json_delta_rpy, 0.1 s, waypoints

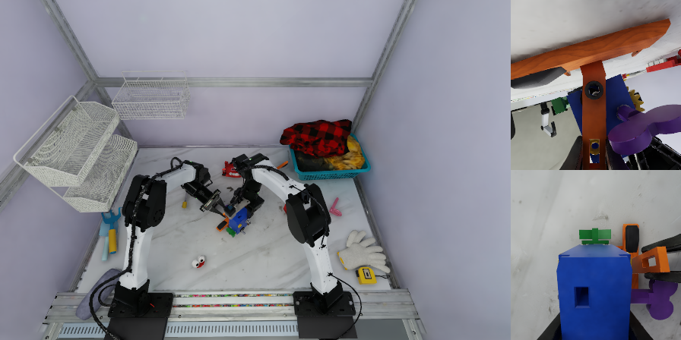R 299 -33 103, -25 25 -94, 68 73 1, 47. L 304 43 86, -48 -74 -46, 72 -64 28, 20. Camera -105 -70 883, 62 -1 -79, -1 -100 1

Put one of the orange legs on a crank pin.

{"right": {"position": {"x": 2.1, "y": 3.6, "z": 1.0}, "rotation": {"roll": 1.0, "pitch": -0.5, "yaw": 0.1}, "grip": 0.00}, "left": {"position": {"x": -2.7, "y": -1.9, "z": 6.1}, "rotation": {"roll": 0.8, "pitch": -0.8, "yaw": -1.4}, "grip": 0.00}}
